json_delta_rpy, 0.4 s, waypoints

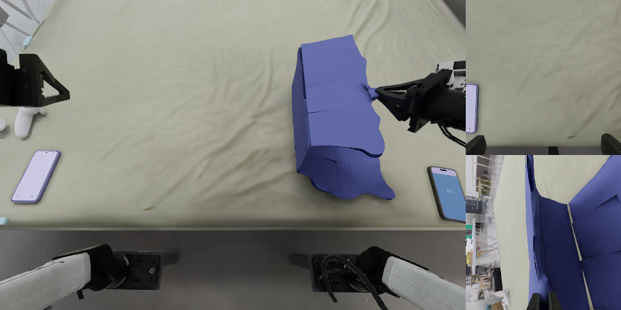R 362 -312 231, 76 45 -48, -26 -45 -85, 8. L 276 338 309, 47 0 -88, 2 -100 1, 94. Camera 60 12 545, 43 0 -91, 1 -100 1

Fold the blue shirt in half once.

{"right": {"position": {"x": -3.7, "y": -86.2, "z": -42.5}, "rotation": {"roll": 7.8, "pitch": -12.1, "yaw": 0.9}, "grip": 0.00}, "left": {"position": {"x": 0.0, "y": 0.0, "z": 0.1}}}
